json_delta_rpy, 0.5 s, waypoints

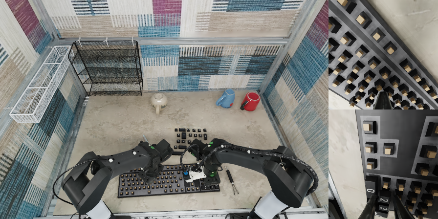R 158 -131 33, -17 -2 -99, 98 5 -17, 26. L 182 120 29, -3 1 -100, 74 -68 -3, 0. Camera -117 55 899, 63 0 -78, -2 -100 -2

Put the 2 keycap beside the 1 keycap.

{"right": {"position": {"x": 0.2, "y": 1.5, "z": 1.0}, "rotation": {"roll": 0.7, "pitch": 0.0, "yaw": -0.6}, "grip": 0.00}, "left": {"position": {"x": 3.7, "y": -3.9, "z": -15.8}, "rotation": {"roll": -0.8, "pitch": -1.1, "yaw": -0.3}}}
